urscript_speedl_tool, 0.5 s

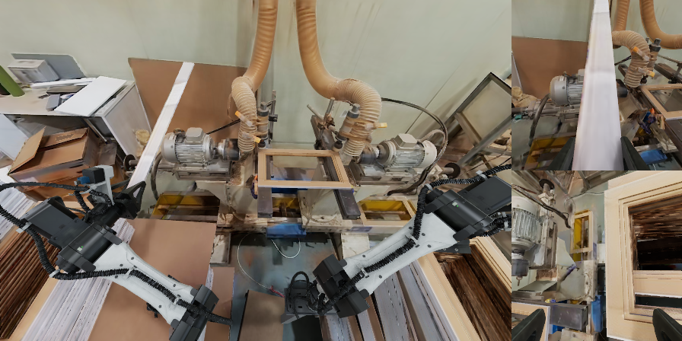R 509 467 238, 63 72 29, -2 39 -92, 94. L -323 436 326, 20 14 97, 98 -8 -19, 40. Camera 849, 2 75 66, 100 -3 0

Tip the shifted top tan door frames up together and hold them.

speedl(in_tool([0.000, 0.000, 0.000, 0.00, 0.00, 0.00]), a=5) # right
rq_move(0) # right
speedl(in_tool([0.047, 0.124, 0.037, -0.44, 0.16, 0.07]), a=5) # left
rq_move(255) # left
